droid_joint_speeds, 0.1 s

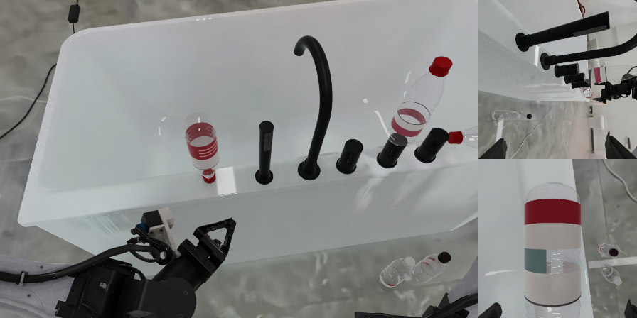R joints -23 135 123 -61 19 61, 467 -567 664, 14 -40 -90, -99 -7 -12, 91. L joints -92 53 19 0 -56 -103, 132 67 721, 82 -49 -31, 12 -38 92, 74. Camera -84 -4 1285, 56 8 -83, 9 -100 -4

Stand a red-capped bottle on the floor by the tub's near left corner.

[-0.02, 0.18, 0.05, 0.12, -0.01, -0.02, 0.00, 0.00, 0.00, 0.00, 0.00, 0.00, 0.00, 0.20]
